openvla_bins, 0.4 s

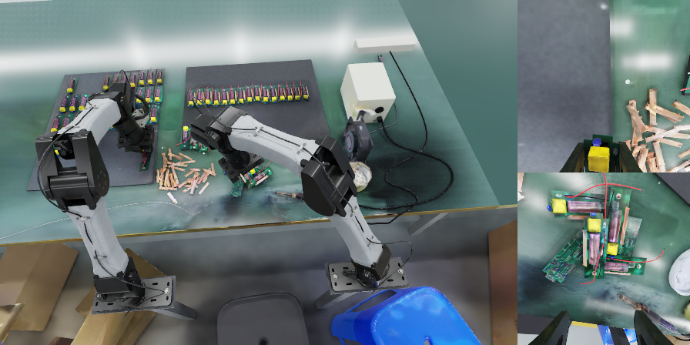R -33 -6 870, 20 32 93, 81 -59 3, 57. L -359 -74 973, 5 39 92, 100 -8 -2, 30. Camera 870, -1 -48 -87

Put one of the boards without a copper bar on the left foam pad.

128 128 128 129 129 128 154 120 128 130 127 126 128 51
